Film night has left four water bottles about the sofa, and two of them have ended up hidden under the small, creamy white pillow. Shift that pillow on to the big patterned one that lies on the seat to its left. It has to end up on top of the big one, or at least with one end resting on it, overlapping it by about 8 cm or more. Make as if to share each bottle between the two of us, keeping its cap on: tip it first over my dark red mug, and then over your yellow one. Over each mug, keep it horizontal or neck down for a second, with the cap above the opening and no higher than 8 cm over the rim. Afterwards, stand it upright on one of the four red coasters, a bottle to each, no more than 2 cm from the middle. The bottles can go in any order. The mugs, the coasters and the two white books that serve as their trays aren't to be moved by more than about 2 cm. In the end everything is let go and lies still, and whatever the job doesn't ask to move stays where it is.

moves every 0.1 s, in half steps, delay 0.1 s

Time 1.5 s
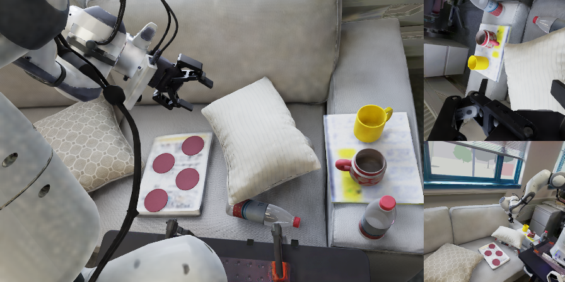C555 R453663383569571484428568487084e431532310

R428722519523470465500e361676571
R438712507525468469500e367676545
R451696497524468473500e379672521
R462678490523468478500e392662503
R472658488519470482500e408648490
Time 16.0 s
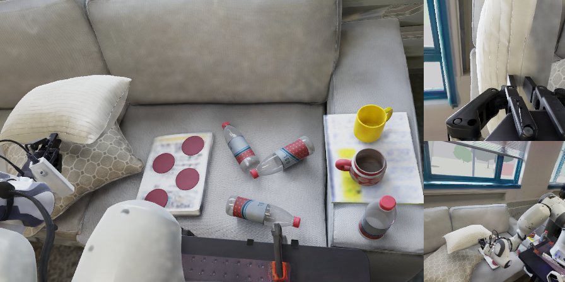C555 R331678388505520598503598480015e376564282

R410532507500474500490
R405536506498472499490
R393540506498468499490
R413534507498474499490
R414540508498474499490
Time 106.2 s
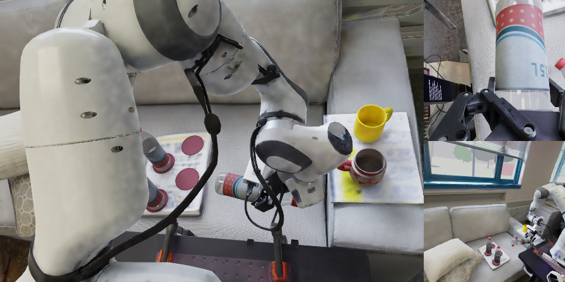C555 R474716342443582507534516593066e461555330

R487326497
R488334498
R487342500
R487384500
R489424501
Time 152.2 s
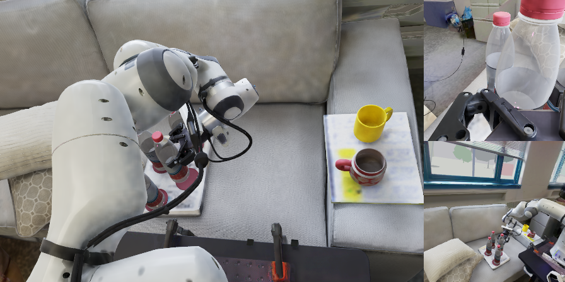C555 R403719380413533464465509593066e440598339

R503508502
R503508502
R503524502
R502538501
R502548501
R500550503
R499546507
R500538510
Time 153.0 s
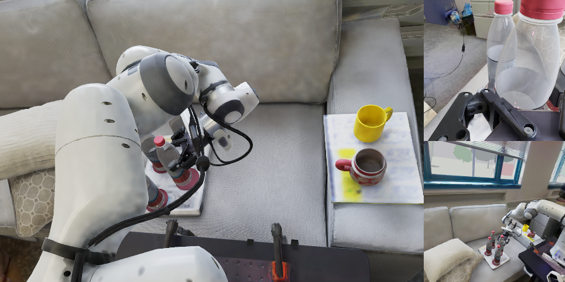C555 R403724379414535463464509593066e440602339

R500532513
R502528514
R502520514e531530497
R502520514e532530498
R501520511
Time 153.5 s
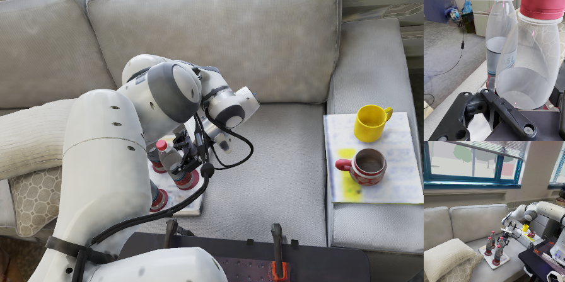C555 R403729379414535464464508593066e441606338

R505514509
R507512508
R506508505
R505506504
R505506504
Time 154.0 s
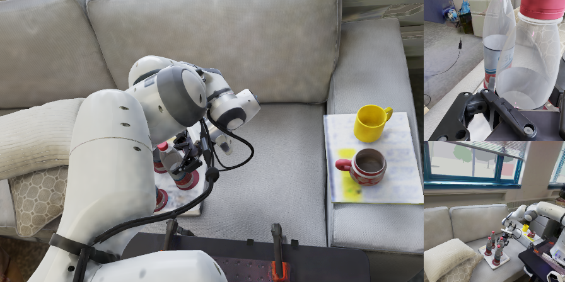C555 R403730380413534465465507593066e443608338

R505506504
R505506504
R503504502
hold
hold
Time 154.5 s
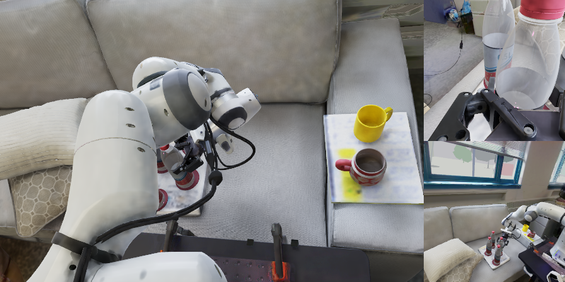C555 R403731381413534464465508593066e444609338

hold
R498496499
R500496497
R500498497
R500498497
R500498497
R500498497
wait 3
R501498498500500500518
R503498500500500500518
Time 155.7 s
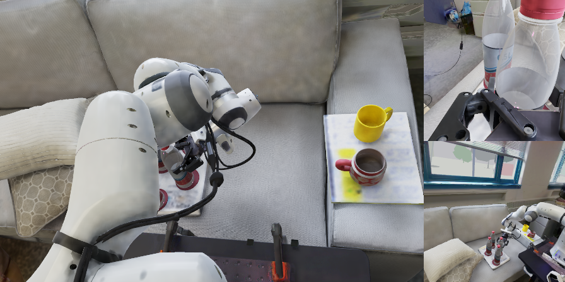C555 R403731381413534464464508593066e444610338

R503498500500500500518
R504500501501500498512
R527494511
R548486520
R576464533
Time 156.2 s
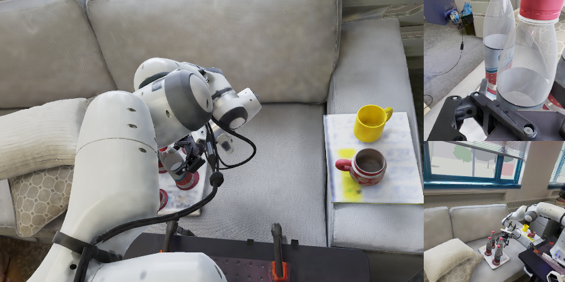C555 R404730381413534463464508593084e445610338

R596446541e562484503
R593418541e558456508
R581396539
R555378531
R535368520
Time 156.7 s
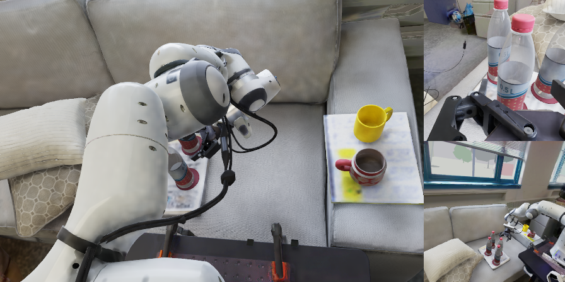C555 R420719387413534464464508593084e453605338

R521370506
R514376498
R505414491
R498450486
R494480482
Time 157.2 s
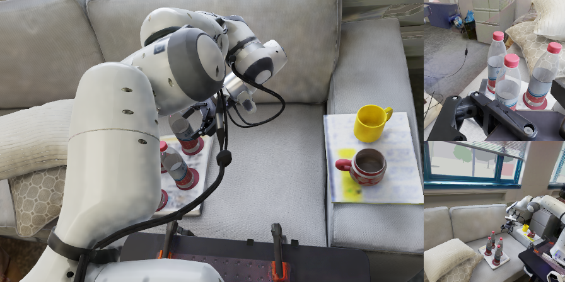C555 R426698392413533463464507593084e455590340

R492496481
R494504485
R499506492
R503504500
R505502504
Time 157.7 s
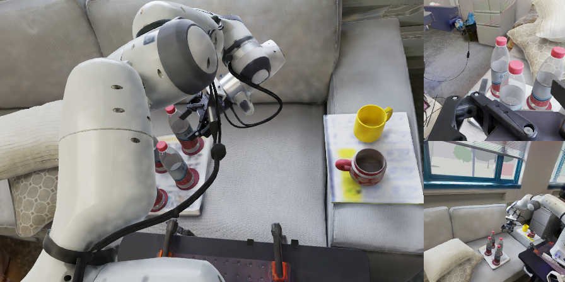C555 R424697389413533463464510593084e453586340

R503500505
R502502504
hold
hold
hold
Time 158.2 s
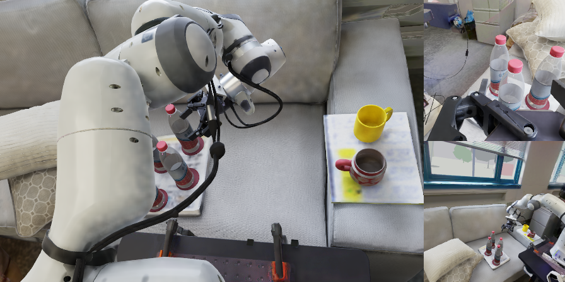C555 R425697389413534464464508593084e453585340

hold
hold
hold
hold
hold
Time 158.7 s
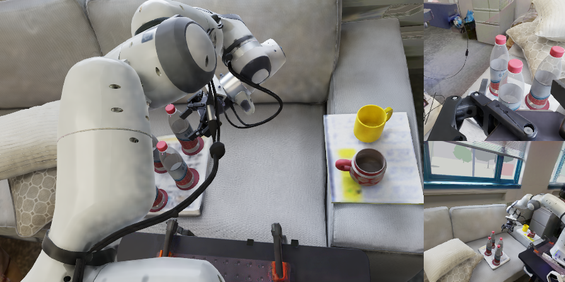C555 R425697389413534464464508593084e453585340

hold
hold
hold
hold
hold
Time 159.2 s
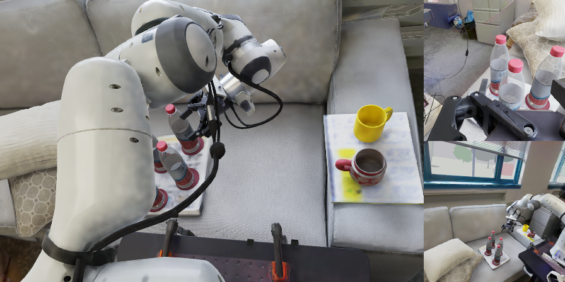C555 R425697389413534464464508593084e453585340

done
